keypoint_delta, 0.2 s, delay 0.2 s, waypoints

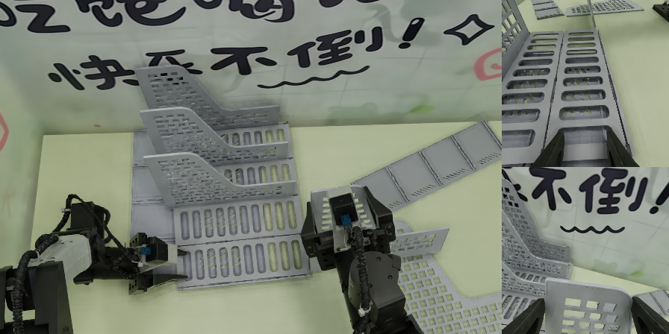R 132 795 254, -14 29 95, 96 -20 20, 83. L -131 1025 205, 90 44 6, 6 1 -100, 40. Camera 1050, 0 93 36, 100 0 0

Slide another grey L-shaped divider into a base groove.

R499499496516434520494441500 L499507497492514495494516495
